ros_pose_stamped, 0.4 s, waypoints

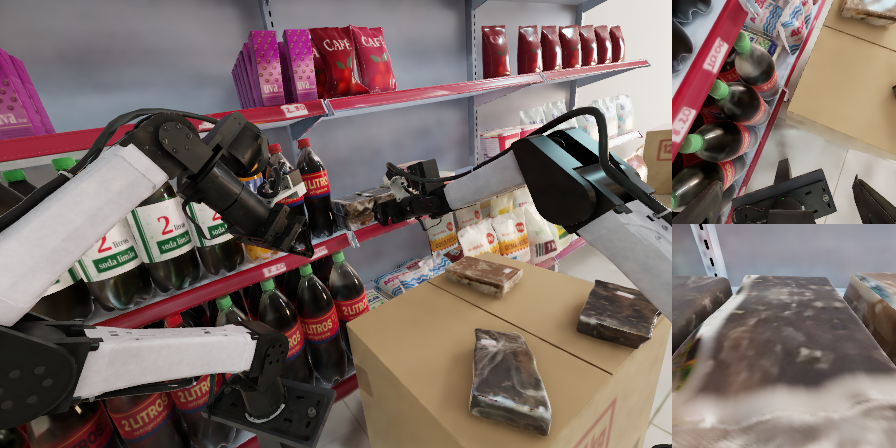R 514 170 590, 63 73 -27, 76 -65 0, 92. L 120 263 656, 55 -17 -82, -30 -95 0, 92. Camera -252 -8 827, 87 40 -30, 36 -92 -18
right_pose: {position: {x: 0.5144, y: 0.1697, z: 0.5904}, orientation: {x: -0.724, y: -0.333, z: -0.551, w: 0.250}}
right_gripper: {position: 0.0918}
left_pose: {position: {x: 0.1202, y: 0.2627, z: 0.6563}, orientation: {x: 0.943, y: -0.145, z: 0.297, w: 0.045}}
left_gripper: {position: 0.0918}

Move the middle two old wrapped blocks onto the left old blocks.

right_pose: {position: {x: 0.5141, y: 0.1688, z: 0.5842}, orientation: {x: -0.730, y: -0.333, z: -0.543, w: 0.249}}
left_pose: {position: {x: 0.1205, y: 0.2627, z: 0.6563}, orientation: {x: 0.943, y: -0.144, z: 0.297, w: 0.046}}
